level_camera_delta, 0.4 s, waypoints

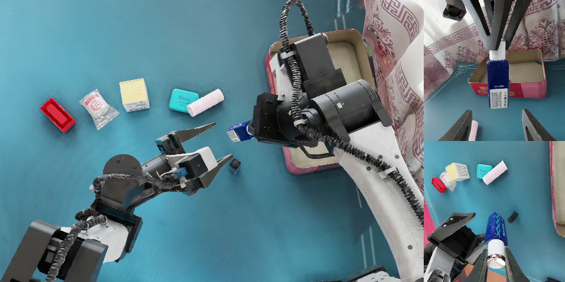R 74 860 225, -44 89 11, 89 45 -5, 19. L 9 921 214, 85 12 51, 45 32 -83, 57. Camera 1058, 0 97 23, 100 0 0

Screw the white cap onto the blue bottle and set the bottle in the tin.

R497500507502500502487 L505484506505500496501
